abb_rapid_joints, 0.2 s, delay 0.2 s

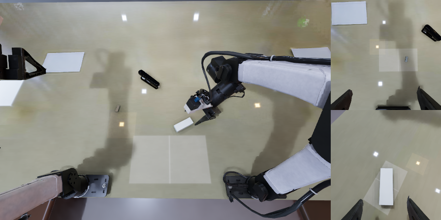R joints 20 109 70 -61 -42 -102, 245 -100 81, -34 60 -73, 88 48 -1, 61. L joints 12 77 98 -85 6 11, 272 352 315, 47 -1 -88, -1 -100 0, 92. Camera 56 -2 570, 40 1 -92, 1 -100 -1
T_ROB_R: MoveAbsJ [20.1,108.5,70.4,-61.1,-42.3,-101.6], vmax, fine, tool0;
T_ROB_R: g_MoveTo 61.5;
T_ROB_L: MoveAbsJ [12.1,76.8,98.1,-84.6,6.4,11.5], vmax, fine, tool0;
T_ROB_L: g_MoveTo 91.8;

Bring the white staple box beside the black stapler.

T_ROB_R: MoveAbsJ [20.5,108.9,70.3,-60.6,-43.7,-100.6], vmax, fine, tool0;
T_ROB_R: g_MoveTo 60.7;
